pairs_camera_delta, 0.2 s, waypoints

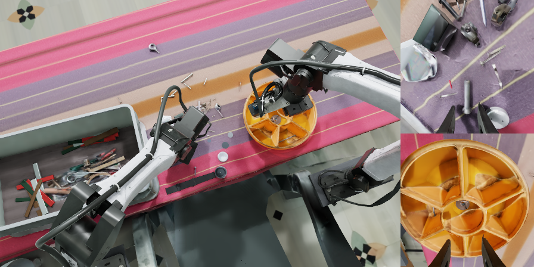R 229 -76 847, 0 25 97, -38 -90 23, 35. L -71 39 911, -8 5 100, 91 42 5, 25. Camera 908, 0 -25 -97

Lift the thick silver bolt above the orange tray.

R: position x=+0 y=+0 z=+0 grip=-1 | L: grip=-5
